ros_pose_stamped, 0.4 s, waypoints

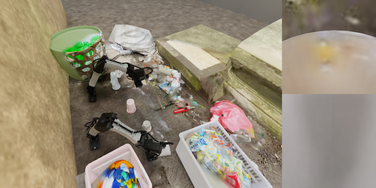R 404 -461 31, 32 -2 -95, -5 -100 1, 94. L 480 173 95, 37 26 -89, 0 -96 -28, 78. Camera 251 -718 1034, 17 62 -77, 96 -27 0
right_pose: {position: {x: 0.4041, y: -0.4613, z: 0.0311}, orientation: {x: 0.986, y: -0.023, z: 0.162, w: 0.007}}
right_gripper: {position: 0.0937}
left_pose: {position: {x: 0.4795, y: 0.1725, z: 0.0951}, orientation: {x: -0.973, y: 0.026, z: -0.185, w: 0.137}}
left_gripper: {position: 0.0781}

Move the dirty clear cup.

right_pose: {position: {x: 0.4042, y: -0.4612, z: 0.0311}, orientation: {x: 0.986, y: -0.023, z: 0.162, w: 0.006}}
left_pose: {position: {x: 0.4162, y: 0.1161, z: 0.0678}, orientation: {x: -0.986, y: 0.163, z: -0.024, w: 0.012}}
left_gripper: {position: 0.0762}
